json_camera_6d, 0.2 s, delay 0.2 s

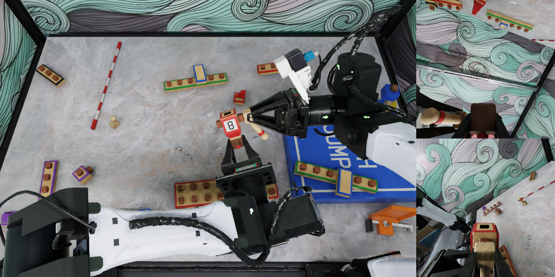R 86 -46 553, -100 6 8, 4 -45 89, 21. L 58 11 571, -14 -81 56, -94 28 18, 26. Camera 717, 0 -45 -89
{"right": {"position": [0.086, -0.046, 0.553], "rotation": [-0.085, -0.891, -0.446, 0.043, -0.450, 0.892], "gripper": 0.021}, "left": {"position": [0.058, 0.011, 0.571], "rotation": [0.305, 0.508, 0.806, -0.943, 0.281, 0.180], "gripper": 0.026}}

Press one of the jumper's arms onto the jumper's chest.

{"right": {"position": [0.086, -0.047, 0.553], "rotation": [-0.087, -0.890, -0.447, 0.040, -0.452, 0.891], "gripper": 0.008}, "left": {"position": [0.058, 0.011, 0.571], "rotation": [0.305, 0.508, 0.806, -0.943, 0.281, 0.180], "gripper": 0.013}}
